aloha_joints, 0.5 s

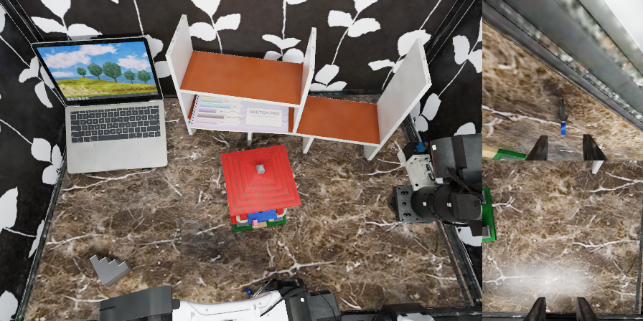R joints 2 66 77 -79 0 1, 232 -295 250, 38 0 -93, 1 -100 0, 29. L joints -84 111 77 -64 -12 54, 69 -8 52, 17 16 -97, -67 74 0, 32. Camera 22 40 818, 49 -2 -87, -3 -100 1
[-1.468, 1.945, 1.347, -1.125, -0.201, 0.937, 0.34, 0.033, 1.150, 1.351, -1.386, -0.001, 0.017, 0.30]

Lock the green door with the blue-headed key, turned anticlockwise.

[-1.458, 1.967, 1.294, -1.043, -0.201, 0.938, 0.22, 0.033, 1.150, 1.351, -1.389, -0.001, 0.017, 0.30]
